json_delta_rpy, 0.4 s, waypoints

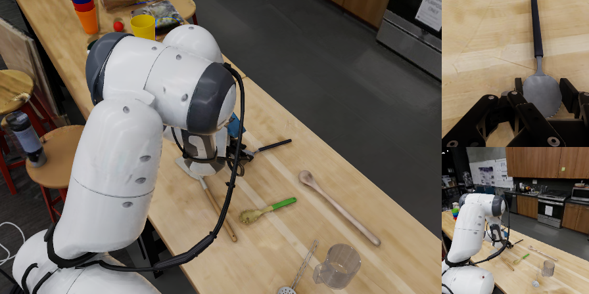R 583 193 16, 67 -27 -69, -37 -93 0, 48. Camera -12 -292 919, 46 47 -75, 71 -71 0

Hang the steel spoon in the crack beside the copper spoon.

{"arm": {"position": {"x": -1.4, "y": -0.6, "z": 1.0}, "rotation": {"roll": -0.1, "pitch": 0.1, "yaw": 0.0}, "grip": 0.04}}
